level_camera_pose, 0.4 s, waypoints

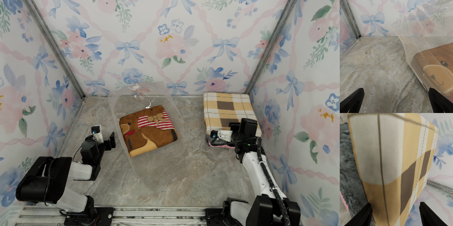R 307 711 467, 6 62 79, 3 -79 62, 64. L -354 786 488, -7 28 96, 100 2 7, 91. Camera 881, 0 78 63, 100 0 0
R577678367506562579503421562064 L412696372493528596600502507091

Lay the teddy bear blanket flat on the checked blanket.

R569675358501570571500429570086 L412696372493528596600502507092
